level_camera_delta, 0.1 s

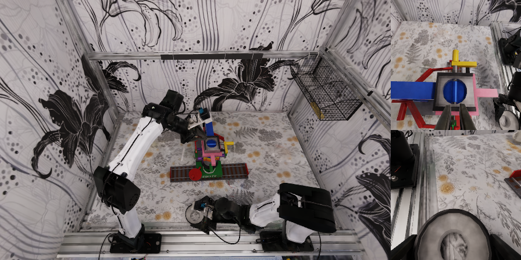R -7 845 231, -85 50 17, 20 0 98, 89. L 27 580 447, 78 62 4, 7 -3 -100, 12. Camera 897, -1 77 64, 100 1 0

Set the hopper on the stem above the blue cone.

R500500500500500500497 L500500500500500500501
